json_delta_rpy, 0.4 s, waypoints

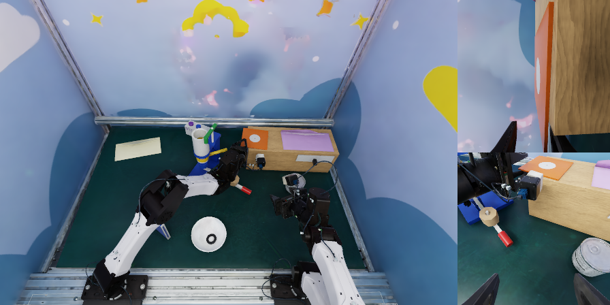R 276 -262 148, 81 33 -48, 37 -93 0, 79. L 517 -132 151, 93 -36 -5, -5 0 -100, 35. Camera -131 -47 880, 63 -2 -77, -1 -100 2

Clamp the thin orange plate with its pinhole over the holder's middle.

{"right": {"rotation": {"roll": 0.0, "pitch": -0.1, "yaw": 0.0}, "grip": 0.85}, "left": {"position": {"x": 6.2, "y": -0.6, "z": -10.4}, "rotation": {"roll": 1.8, "pitch": 0.1, "yaw": -0.4}, "grip": 0.36}}
